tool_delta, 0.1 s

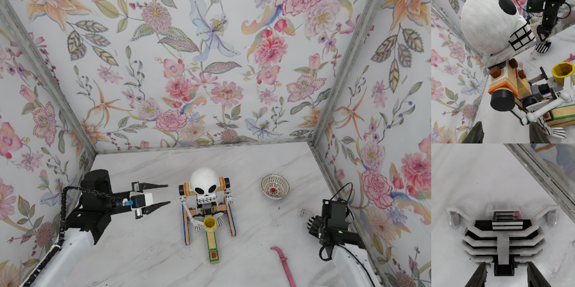R 365 779 330, 33 82 47, 82 0 -58, 39. L -164 584 357, 94 17 30, 15 58 -80, 46. Camera 866, -2 72 70, 100 2 0

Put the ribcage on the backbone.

R501496511502499498499 L500500500500500500501
